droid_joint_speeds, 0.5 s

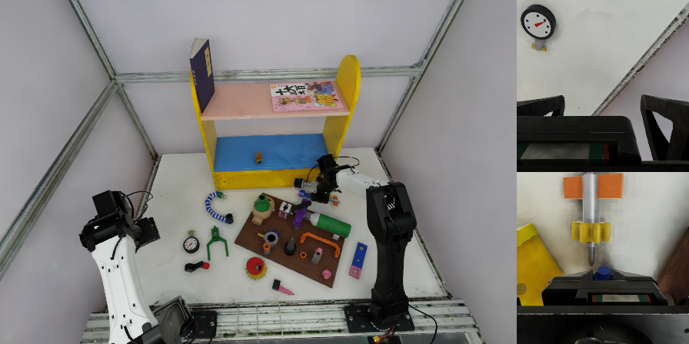R joints 12 123 89 -38 -8 -60, 458 -183 23, 27 20 -94, -93 32 -20, 25. L joints 29 62 68 -73 -1 1, 197 416 218, 35 22 -91, -47 88 3, 73. Camera -118 62 877, 65 -1 -76, -3 -100 -2

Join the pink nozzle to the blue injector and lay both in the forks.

[0.00, -0.02, 0.08, -0.10, 0.00, 0.00, 0.85, 0.00, 0.00, 0.00, 0.00, 0.00, 0.00, 0.21]
